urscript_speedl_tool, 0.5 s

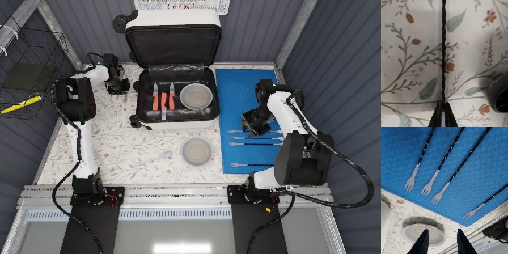R 239 712 401, -15 99 -2, 51 6 -86, 34. L -333 812 700, 10 94 33, 99 -12 4, 6. Camera 827, 1 86 52, 100 -1 0

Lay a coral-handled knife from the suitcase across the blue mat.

speedl(in_tool([-0.050, -0.114, -0.017, 0.00, 0.08, -0.36]), a=5) # right
rq_move(148) # right
speedl(in_tool([0.001, 0.000, 0.000, 0.00, 0.00, 0.00]), a=5) # left
rq_move(255) # left
